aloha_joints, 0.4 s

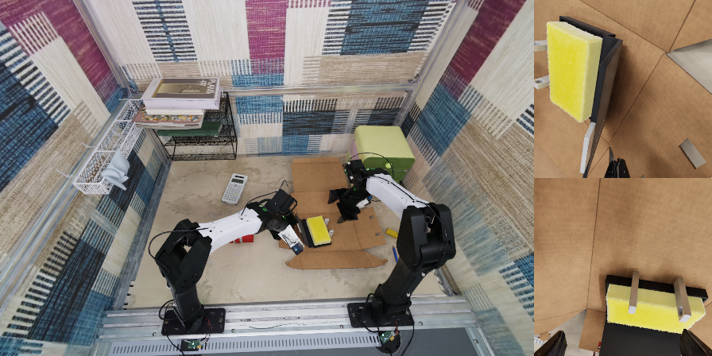R joints 6 102 77 -58 -18 83, 341 -216 95, 6 32 -94, -97 -22 -14, 84. L joints -47 103 72 -28 8 105, 281 -38 91, 22 -47 -85, -36 77 -52, 0. Camera -109 46 883, 63 0 -78, -3 -100 -3
[-0.826, 1.801, 1.252, -0.484, 0.143, 1.841, 0.00, 0.113, 1.772, 1.342, -1.018, -0.322, 1.454, 0.89]

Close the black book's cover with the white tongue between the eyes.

[-0.826, 1.801, 1.252, -0.484, 0.143, 1.841, 0.00, 0.114, 1.779, 1.316, -1.124, -0.358, 1.529, 0.89]
